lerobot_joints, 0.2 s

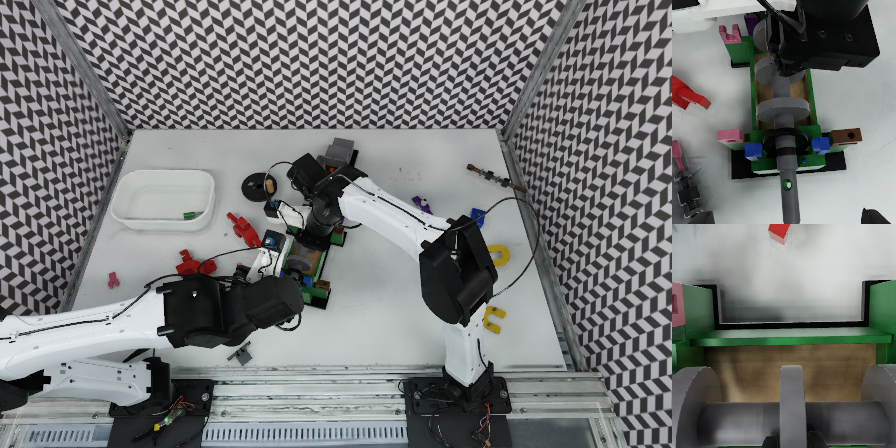R joints 42 113 96 -57 -10 -31, 307 11 109, 7 30 -95, 96 -26 -1, 10. L joints -76 70 63 -54 -37 -46, 169 58 206, 66 -24 -71, -34 -94 -1, 66. Camera -119 -39 880, 52 -1 -85, -1 -100 1
{"right_j1.pos": 41.9, "right_j2.pos": 112.7, "right_j3.pos": 95.6, "right_j4.pos": -56.9, "right_j5.pos": -9.7, "right_j6.pos": -31.5, "right_grip.pos": 9, "left_j1.pos": -75.7, "left_j2.pos": 70.0, "left_j3.pos": 62.6, "left_j4.pos": -53.9, "left_j5.pos": -36.9, "left_j6.pos": -46.1, "left_grip.pos": 62}

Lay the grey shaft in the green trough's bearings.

{"right_j1.pos": 41.8, "right_j2.pos": 112.6, "right_j3.pos": 93.0, "right_j4.pos": -53.9, "right_j5.pos": -9.3, "right_j6.pos": -31.7, "right_grip.pos": 0, "left_j1.pos": -75.7, "left_j2.pos": 70.0, "left_j3.pos": 62.6, "left_j4.pos": -53.9, "left_j5.pos": -36.9, "left_j6.pos": -46.1, "left_grip.pos": 63}
